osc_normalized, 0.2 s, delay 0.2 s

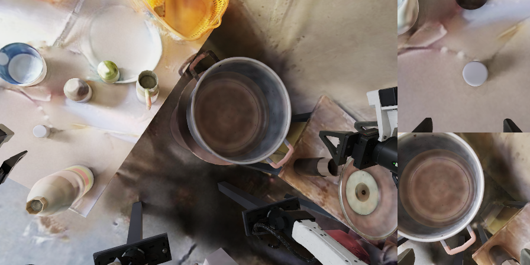R 275 -269 311, 44 3 -90, 2 -100 -2, 94. L 373 452 79, 40 -44 -80, -78 -62 -4, 63. Camera 331 145 714, -1 -24 -97, -18 -96 24

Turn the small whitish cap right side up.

[0.000, 0.000, 0.000, 0.000, 0.000, 0.000, -1.00, 0.001, 0.001, 0.000, 0.006, -0.001, 0.003, -0.32]
